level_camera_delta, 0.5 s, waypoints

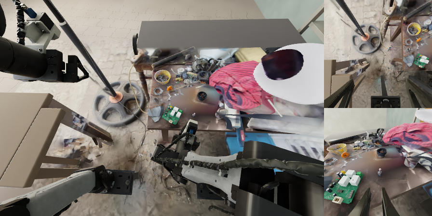R 100 508 167, 34 26 90, 93 3 -36, 21. L -274 251 239, 1 87 49, 100 1 -5, 93. Camera 559, -3 89 45, 100 4 0

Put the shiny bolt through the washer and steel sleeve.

R503487488502501495501 L500500500
